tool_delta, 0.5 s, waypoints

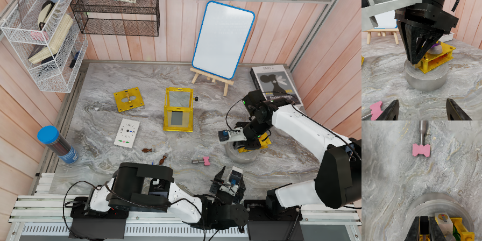R 226 734 359, -31 95 -4, -17 -1 98, 9. L 199 734 256, 41 16 90, 91 0 -42, 56. Camera 839, 2 84 54, 100 -2 0

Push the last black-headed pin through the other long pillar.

R493500500501500500491 L500500500500500500501
